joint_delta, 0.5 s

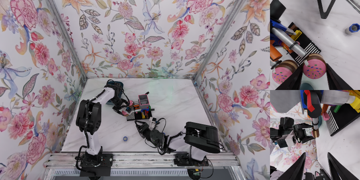R joints 71 99 23 64 27 93, 199 48 111, 71 68 -20, -11 -17 -98, 55. L joints -16 109 82 -67 28 116, 303 138 101, -17 -43 -89, -77 62 -15, 58. Camera -124 71 882, 63 -1 -77, 0 -100 1

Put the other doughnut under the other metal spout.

R500500500499500500500 L489508504506499489498
